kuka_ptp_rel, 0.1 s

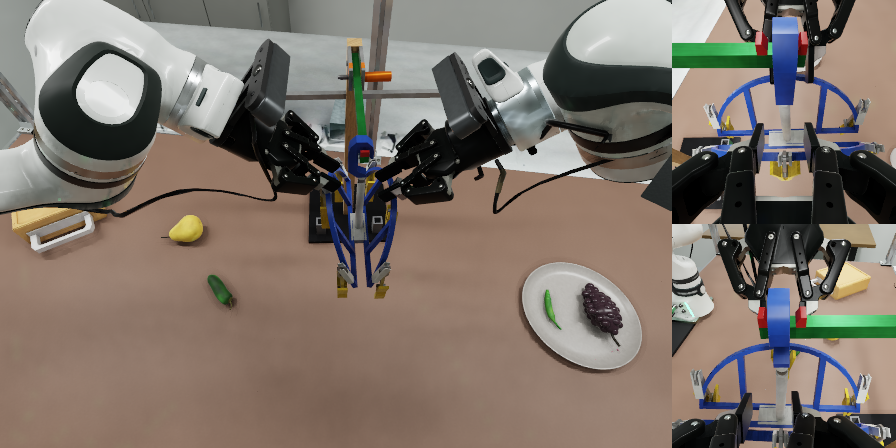R joints 15 12 16 -97 51 118 -91, 513 -35 424, -15 76 -64, 98 19 0, 37. L joints -37 1 1 -111 -54 138 78, 508 47 438, 12 -76 -64, -99 -16 0, 37. Camera 147 -15 839, 56 9 -82, 15 -99 0

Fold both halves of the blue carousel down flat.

R: PTP_REL {A1 -0.17, A2 0.02, A3 0.20, A4 0.05, A5 -0.09, A6 0.04, A7 0.12}
R: GRIP(36.9)
L: PTP_REL {A1 0.05, A2 0.03, A3 -0.07, A4 0.09, A5 0.07, A6 -0.02, A7 -0.10}
L: GRIP(37.1)
